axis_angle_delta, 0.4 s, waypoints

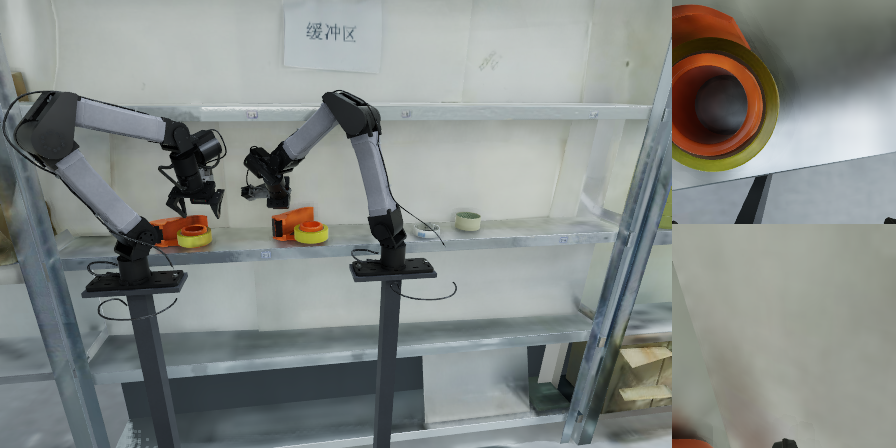R 348 -32 97, 79 -10 -61, 60 -8 79, 0. L 189 190 116, 39 -6 -92, -16 -99 -1, 91. Camera -841 -55 435, 94 -12 -33, -13 -99 0

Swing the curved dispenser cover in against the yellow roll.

right position: -0.7 -1.5 -2.7; rotation: -0.52 0.65 0.56 1.9
left position: 0.0 0.0 0.0; gripper: 9.2
